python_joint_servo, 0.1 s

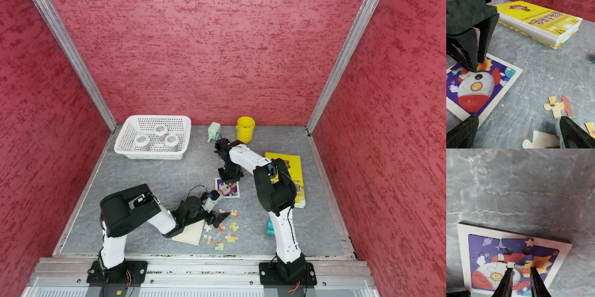R joints 29 124 96 -61 -1 13, 363 -101 24, -1 1 -100, 28 -96 -1, 18. L joints -55 115 33 58 3 -3, 250 -65 20, 48 -77 -41, -83 -55 6, 93. Camera -118 -66 866, 63 0 -78, 1 -100 1
right.servo_j([0.500, 2.171, 1.682, -1.071, -0.014, 0.227])
right.gripper.move(0.018)
left.servo_j([-0.962, 2.002, 0.574, 1.017, 0.050, -0.044])
left.gripper.move(0.093)

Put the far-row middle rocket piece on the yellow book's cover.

right.servo_j([0.507, 2.199, 1.687, -1.074, -0.019, 0.225])
right.gripper.move(0.017)
left.servo_j([-0.960, 2.006, 0.566, 0.993, 0.055, -0.049])
